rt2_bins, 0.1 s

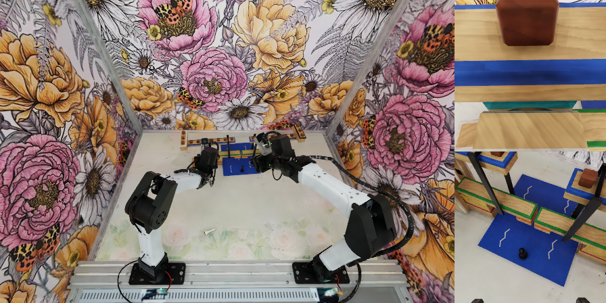R 403 -89 188, 65 39 -66, 51 -86 -1, 64. L 483 147 106, 87 8 -48, 9 -100 0, 31. Camera -124 54 866, 64 -1 -77, -1 -100 1

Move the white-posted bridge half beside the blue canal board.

0 128 128 128 128 128 128 79 127 128 126 129 129 128 255
